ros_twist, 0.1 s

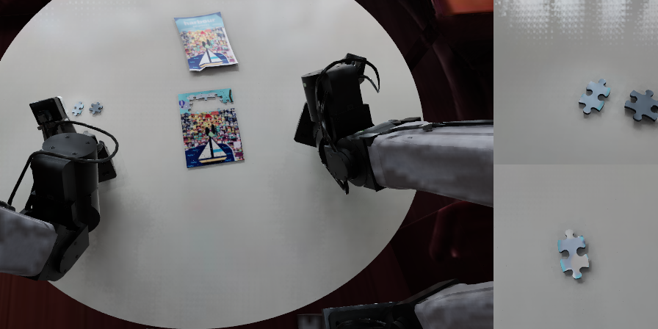R 347 -201 14, 64 -21 -74, -34 -94 -4, 31. L 335 227 13, 84 26 -47, 27 -96 -4, 32. Camera 49 -6 545, 38 -8 -92, -9 -99 5

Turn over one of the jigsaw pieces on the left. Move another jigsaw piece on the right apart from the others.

right_twist: {linear: {x: 0.000, y: -0.003, z: 0.000}, angular: {x: 0.00, y: 0.00, z: 0.00}}
right_gripper: {position: 0.026}
left_twist: {linear: {x: -0.002, y: 0.001, z: -0.007}, angular: {x: 0.00, y: 0.00, z: 0.00}}
left_gripper: {position: 0.026}
